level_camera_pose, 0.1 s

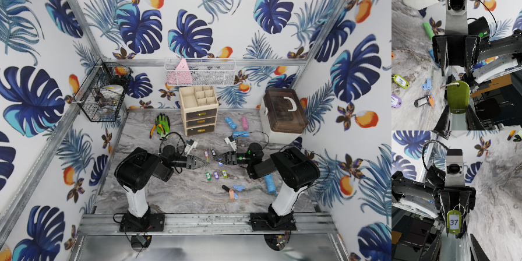R 107 728 392, -100 0 0, 0 91 43, 34. L 48 736 369, 100 3 -7, 0 -91 -41, 20. Camera 892, 0 79 62, 100 0 0
R527682348400500500500591543034 L512684342600503493500409459020

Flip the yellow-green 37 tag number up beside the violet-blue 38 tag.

R527682348400500500500590543035 L512684342600503494500409459014
